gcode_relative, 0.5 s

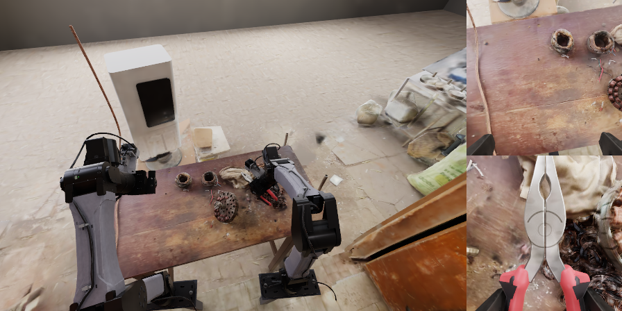R 363 -155 102, 26 24 -94, 60 -80 -4, 65. L 271 261 328, 49 0 -87, 1 -100 0, 92. Camera -84 -15 873, 64 -4 -77, -8 -100 -1

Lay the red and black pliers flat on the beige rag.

T1 G91 G1 X58.8 Y45.4 Z-2.5 A-0.2 B-0.1 C8.4 S23.6
